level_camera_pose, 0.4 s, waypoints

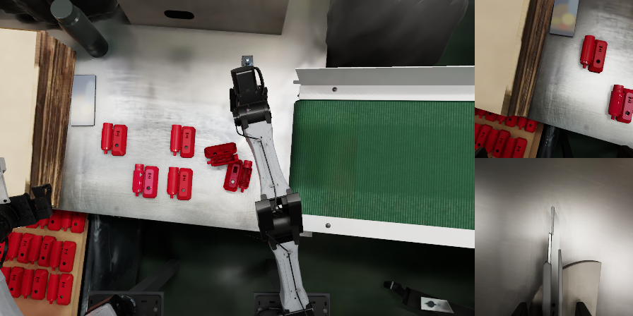R 18 1057 324, -1 87 49, 100 0 2, 36. L -460 790 24, -9 87 49, 99 1 17, 94. Camera 1083, -1 99 12, 100 1 0
R505764331499587549600500502036 L385697256491587549599501517094

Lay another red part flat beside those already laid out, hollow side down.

R500748317500589546600502497094
